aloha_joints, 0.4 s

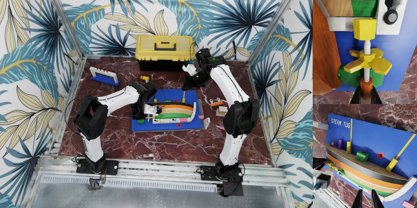R joints 17 110 106 -73 -25 0, 372 -111 186, 5 48 -88, 36 -83 -43, 12. L joints -37 103 75 -64 -3 46, 256 122 66, -2 7 -100, -99 -11 1, 13. Camera -179 10 979, 50 2 -87, 5 -100 1
[-0.649, 1.800, 1.306, -1.121, -0.052, 0.804, 0.14, 0.301, 1.915, 1.854, -1.269, -0.442, -0.007, 0.13]

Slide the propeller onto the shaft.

[-0.602, 1.738, 1.235, -1.069, -0.037, 0.853, 0.00, 0.301, 1.915, 1.854, -1.269, -0.442, -0.007, 0.12]
